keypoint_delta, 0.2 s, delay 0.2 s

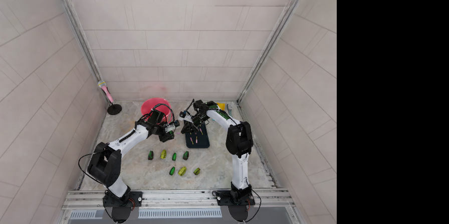R 97 743 466, -75 59 -30, 6 -38 -92, 5. L 18 746 454, 59 76 28, -28 -13 95, 61. Camera 892, 0 76 65, 100 0 0

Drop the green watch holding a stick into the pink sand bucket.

R492501496502500491502504502 L506501495504502487496498506
